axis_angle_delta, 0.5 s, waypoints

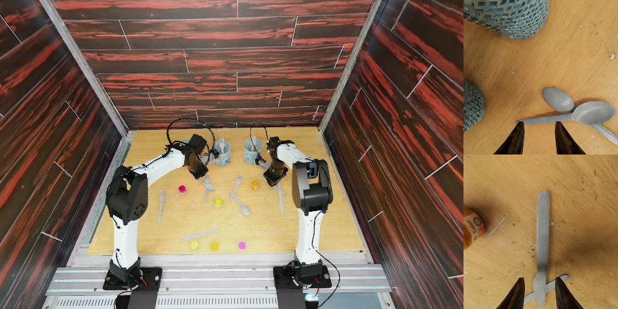R 387 -252 30, -3 0 -100, 69 -72 -2, 32. L 428 85 66, 29 -15 -95, -81 -56 -16, 32. Camera -114 -63 881, 62 1 -78, -1 -100 -1

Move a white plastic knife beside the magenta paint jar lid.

right position: 0.2 0.1 -2.1; rotation: 0.00 -0.81 -0.59 1.0; gripper: 3.1
left position: -0.5 1.0 -0.2; rotation: 0.21 0.15 -0.97 32.0
